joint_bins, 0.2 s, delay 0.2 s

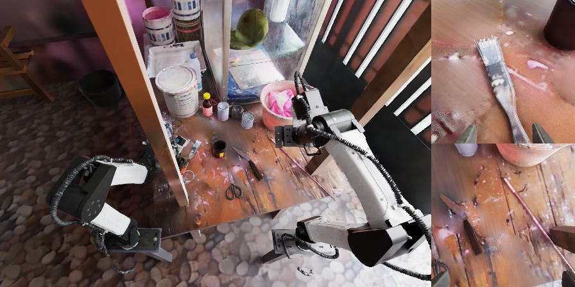R joints 17 72 80 -71 9 14, 278 -252 246, 47 -2 -88, 0 -100 2, 93. L joints -19 90 27 21 16 13, 326 147 36, 59 -50 -64, -64 -77 1, 47. Camera -129 -5 826, 56 1 -83, 1 -100 -1

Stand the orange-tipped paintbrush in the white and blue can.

128 128 128 128 128 128 255 118 128 126 131 113 115 132
